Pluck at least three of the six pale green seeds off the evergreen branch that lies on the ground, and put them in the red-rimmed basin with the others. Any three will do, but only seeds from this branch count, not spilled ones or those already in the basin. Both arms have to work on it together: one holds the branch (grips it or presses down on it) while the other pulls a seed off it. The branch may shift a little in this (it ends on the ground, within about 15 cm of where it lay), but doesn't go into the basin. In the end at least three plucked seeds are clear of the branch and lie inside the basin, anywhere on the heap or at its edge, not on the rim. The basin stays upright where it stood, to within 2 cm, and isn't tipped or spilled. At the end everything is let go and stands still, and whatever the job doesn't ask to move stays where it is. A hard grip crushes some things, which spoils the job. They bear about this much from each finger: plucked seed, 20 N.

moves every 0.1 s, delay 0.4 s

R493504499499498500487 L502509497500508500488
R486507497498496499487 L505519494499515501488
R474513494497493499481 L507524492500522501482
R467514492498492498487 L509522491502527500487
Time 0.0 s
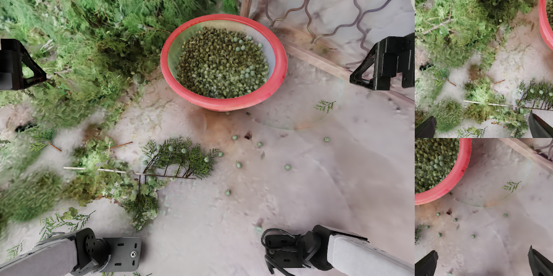C566 R572566308499589547600501500092 L423565306498588547600500504092

R477508494500496498493 L509511494504522500494
R477507494500497498486 L510510496505522500488
R473510494500496498487 L510513496505523500488
R475509494500496499494 L509512495504520500494
R475510494499496499486 L509513496504522500487
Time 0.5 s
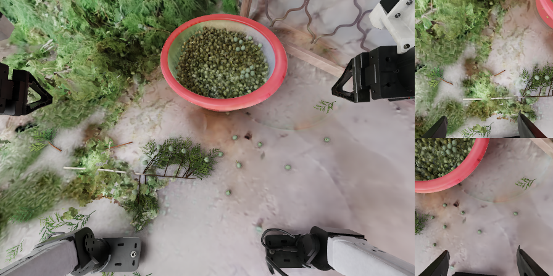C566 R562572307495591541599501512067 L424576302506591541599500486069

R472511494499495498486 L510514496504524499487
R474510494500496498494 L509512496504521499494
R474511494500496498487 L509513497505522499488
R471512494499496498487 L509515496505523499488
R475510495499497499493 L508512497505520499494
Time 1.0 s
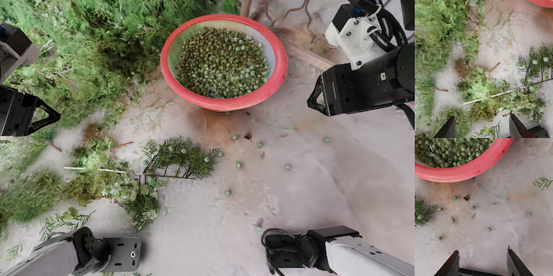C566 R549578304492593535597499524041 L426584299517591537592499461046

R474513497499497499500 L509513497505522500500
R471517497498495498500 L509515497505523499500
R474516497497496498500 L508514497505520499500
R474518497497496498500 L507515498505521499500
R471520497498495498500 L507518498504523499500
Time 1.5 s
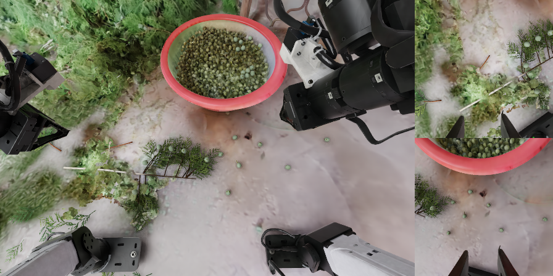C566 R537583300490594532594498534028 L429592296526591531580498440034

R475518496498495498500 L506516498504520498500
R476521496497495498500 L506517498504521498500
R474524496497494498500 L507519498504522498500
R477522496497495498500 L507516499504519498500
R477525496497494498500 L506518499504520498500
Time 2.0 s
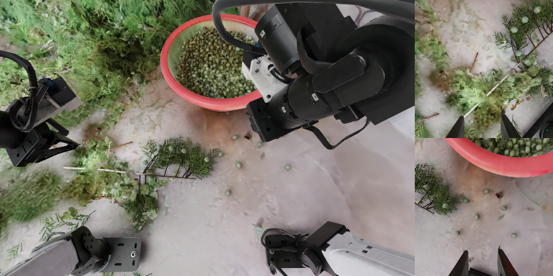C566 R524590298489596526589498546028 L431600292533592523563497422034

R475527496497494499500 L507519499504522498500
R479524495497494499500 L507517499503519498500
R480528494496493498500 L507518499503520498500
R478528495496493499500 L506518499504521498500
R480528494496493499500 L506518499503520498500
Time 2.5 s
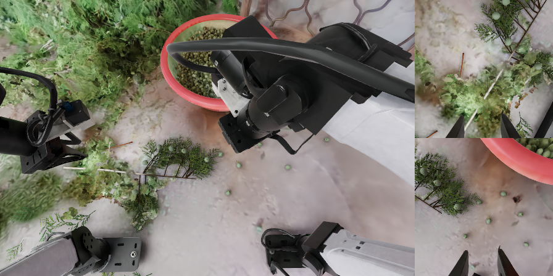C566 R514600297489597521584498555028 L432609290537592514542497409034

R484526494496493499500 L506518498503520498500
R486522494497493500500 L506517499503519499500
R487519495497493500500 L505516499502517499500
R489517494497494500500 L505514499502515499500
R491512495497495500500 L504509500502511499500
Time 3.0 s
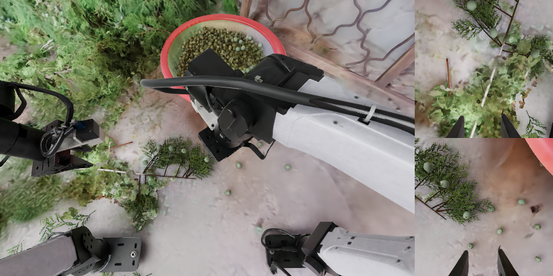C566 R508611295491598517579497561028 L433616288541591505522496402034

R492509495498496501500 L503507500502510500500
R493508496498497501500 L503508501502510500500
R493508496498497501500 L503509500502510499500
R493508496498497501500 L503510499501510499500
R493508496498496501500 L503510499501510499500
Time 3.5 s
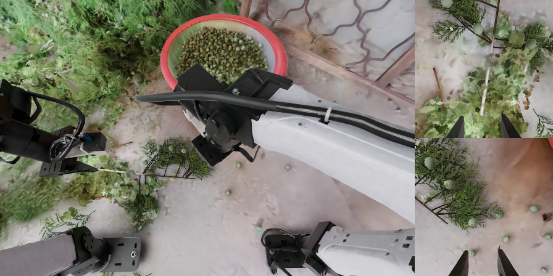C566 R505616295491599514576498565028 L434621287542591499506496400034

R493508496498497501500 L504509500501509499500
R494506496498497501500 L503506501502506499500
R495505496 L503503501502504499500
R495504497 L503501501502503499500
R496503497 L503501502501502499500
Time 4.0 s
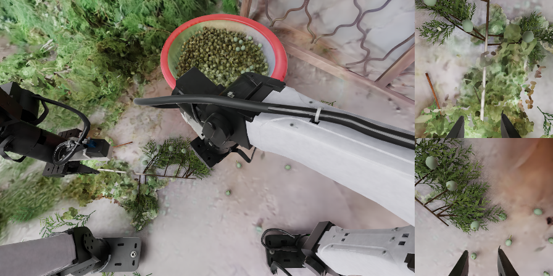C566 R504618295491599513575498566028 L434625286542591495497496400034

R496503497 L503500502
R496503497 L502500502
R497502498 L502500502
L502500502
L502500501
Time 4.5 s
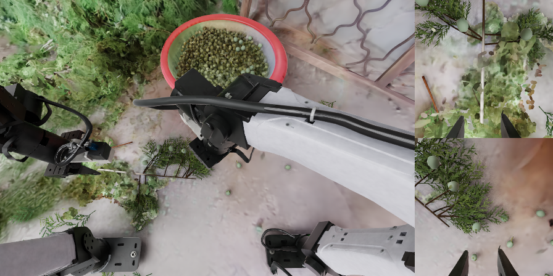C566 R503619294490599512574499567028 L435626286541591494494496400034

hold
hold
R500504500 L502510501
R499508499 L503520501
R500507499 L504518498
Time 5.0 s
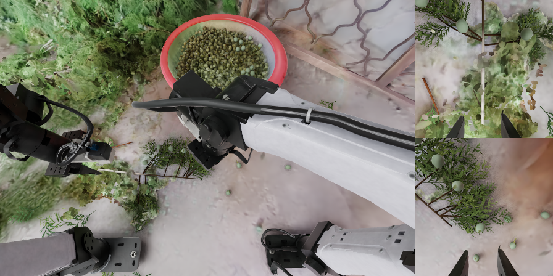C566 R502619294490599511573500568028 L435626286541591494493497400034

R499507499500499499500 L504516496
R499507499 L503514498
R499507499 L503515498499499499500
R500507499 L503513497
R500505500 L502509498
R501504500 L502507498
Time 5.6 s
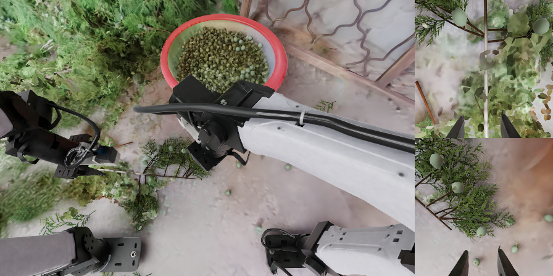C566 R501622293489599511572500569027 L435633287541591495492498400034

R501503500 L501508499
R500503500 L502509498
R500504500 L502509498
R500504500 L502507498
R501502500 L501504499
